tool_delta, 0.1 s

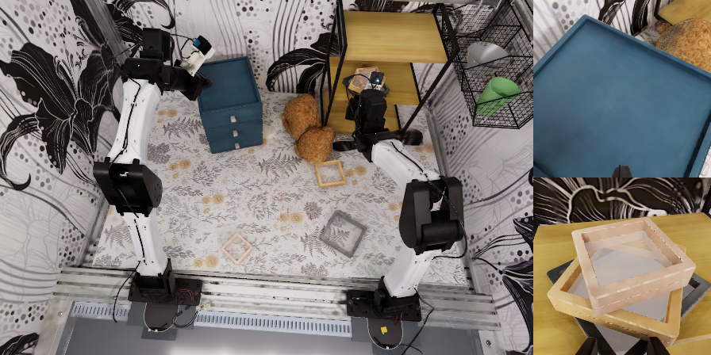R 302 713 637, 21 34 92, 97 0 -23, 30. L -165 642 625, 53 67 51, 70 -1 -72, 0. Camera 922, 0 89 46, 100 0 0

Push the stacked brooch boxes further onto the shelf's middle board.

R490498513499498499499
